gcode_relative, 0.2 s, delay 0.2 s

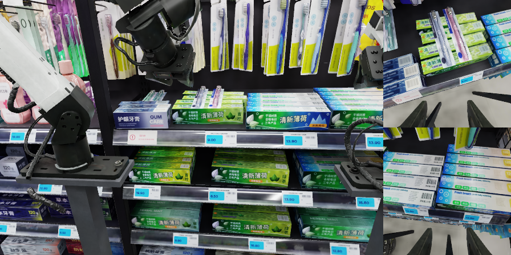R 158 -283 128, 76 8 -65, 11 -99 -1, 42. L 166 112 137, 66 -19 -73, -28 -96 0, 50. Camera -427 1 281, 91 14 -40, 13 -99 -5

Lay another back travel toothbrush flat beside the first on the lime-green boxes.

M2
